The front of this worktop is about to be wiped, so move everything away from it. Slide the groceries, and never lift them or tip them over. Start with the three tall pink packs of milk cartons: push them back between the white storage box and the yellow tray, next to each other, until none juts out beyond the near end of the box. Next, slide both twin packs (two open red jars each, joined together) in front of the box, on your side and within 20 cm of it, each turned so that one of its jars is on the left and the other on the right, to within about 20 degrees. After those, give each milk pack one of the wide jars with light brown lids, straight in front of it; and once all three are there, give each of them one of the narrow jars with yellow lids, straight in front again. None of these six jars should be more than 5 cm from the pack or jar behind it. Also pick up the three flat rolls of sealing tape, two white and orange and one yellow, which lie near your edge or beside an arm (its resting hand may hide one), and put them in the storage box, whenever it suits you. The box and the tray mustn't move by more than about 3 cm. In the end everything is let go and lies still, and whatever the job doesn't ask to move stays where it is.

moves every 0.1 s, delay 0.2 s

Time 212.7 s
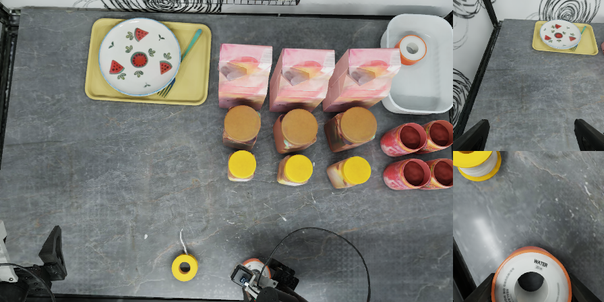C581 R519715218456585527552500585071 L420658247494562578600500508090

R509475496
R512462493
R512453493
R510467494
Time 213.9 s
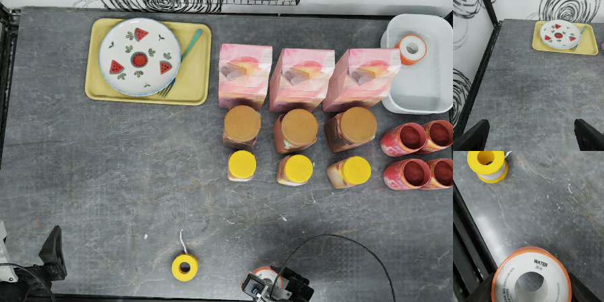C581 R524703215457586526552500585071 L420658247494562578600500508090

R499498500
hold
hold
hold
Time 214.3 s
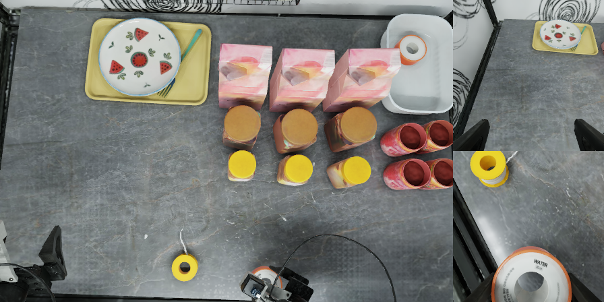C581 R524702215456586527552500585071 L420658247494562578600500508090

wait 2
R508490503500505500500
R516479505500510500500
R531466515500514500500
R543461526500518499500
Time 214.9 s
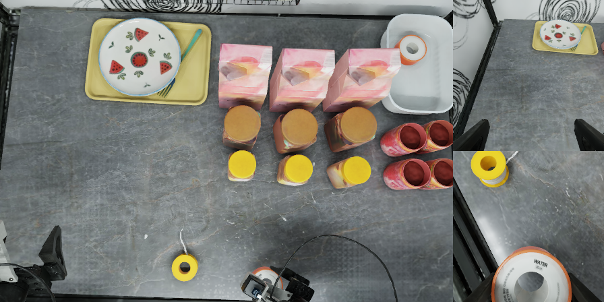C581 R524701215456586527553501585071 L420658247494562578600500508090

R548470528499517497500
R544482520497511495500
R537489514495505495500
R524495507495501496500
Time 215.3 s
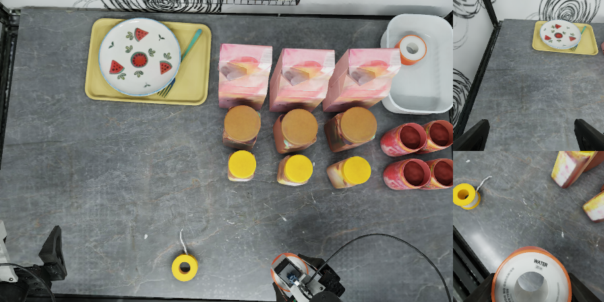C581 R536686225459582541571500571071 L420658247494562578600500508090

R520492510496500498500
R520491513497500499500
R525488521497503499500
R517490515
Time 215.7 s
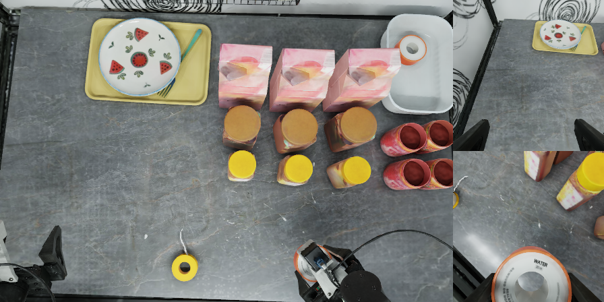C581 R547682231466584542577499564071 L420658247494562578600500508090

R515491515499499500500
R517492518499500501500
R523489525499503501500
R516491520
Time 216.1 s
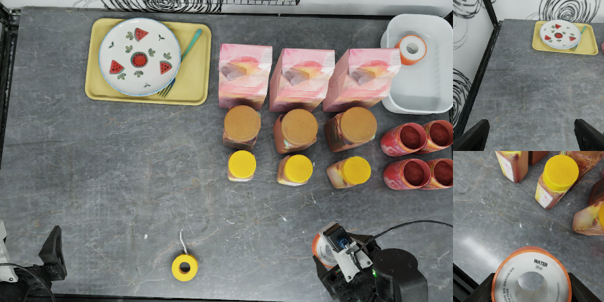C581 R555679237470585544582499558071 L420658247494562578600500508090

R514492520499500502500
R516493521499501502500
R522489528500503502500
R515492522
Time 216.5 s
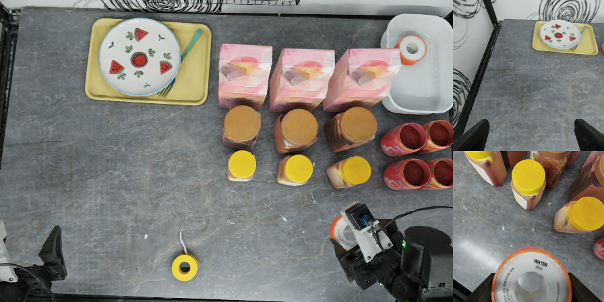C581 R563676245474586544586499551071 L420658247494562578600500508090

R514494523500501502500
R516494526500502502500
R521492533500504502500
R517494526501503502500
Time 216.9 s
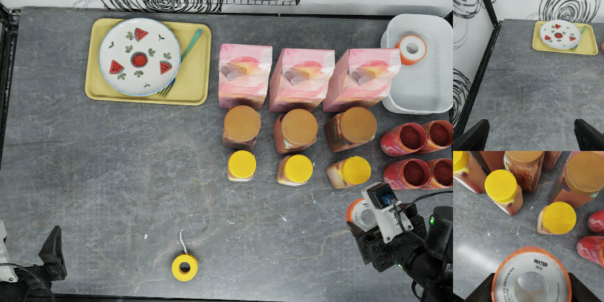C581 R571674253477586545589499546071 L420658247494562578600500508090

R515495526501503502500
R517495529501504502500
R522495536501505502500
R517497529501504502500
